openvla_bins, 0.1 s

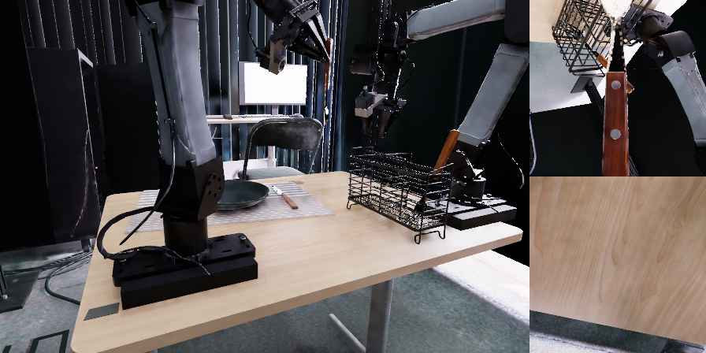R 296 -122 808, -10 94 32, -71 -29 64, 42. L 111 -228 564, 70 70 11, 51 -60 61, 14. Camera 249, 0 -97 -24

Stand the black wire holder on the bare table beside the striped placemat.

128 128 128 128 128 128 113 137 126 129 121 130 124 0
